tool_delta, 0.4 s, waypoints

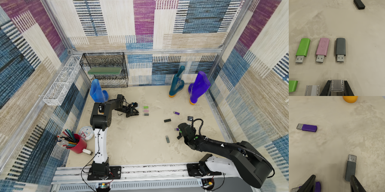R 297 842 398, 22 60 77, 97 -3 -26, 50. L -71 878 538, 84 55 2, 3 -1 -100, 17. Camera 896, -1 77 64, 100 1 0

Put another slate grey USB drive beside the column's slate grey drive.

R496525506486505512500 L500500500500500500485
